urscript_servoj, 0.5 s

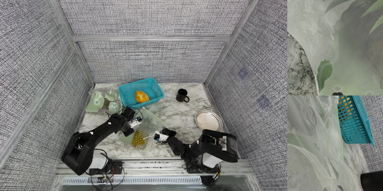R joints 65 94 9 63 43 -46, 233 -78 75, 91 33 -26, 38 -36 85, 7. L joints -30 80 47 -47 1 27, 221 171 66, 16 -12 -98, -84 -54 -7, 0. Camera -121 66 887, 63 0 -78, -1 -100 0
servoj([1.1336, 1.6422, 0.1647, 1.0964, 0.7447, -0.8080]) # right
rq_move(235) # right
servoj([-0.5280, 1.3890, 0.8258, -0.8135, 0.0183, 0.4651]) # left
rq_move(255) # left

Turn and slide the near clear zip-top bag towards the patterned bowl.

servoj([0.7431, 1.7124, 0.1539, 1.2985, 0.0632, -1.0205]) # right
rq_move(255) # right
servoj([-0.7197, 1.3919, 0.8067, -0.8256, 0.0284, 0.2095]) # left
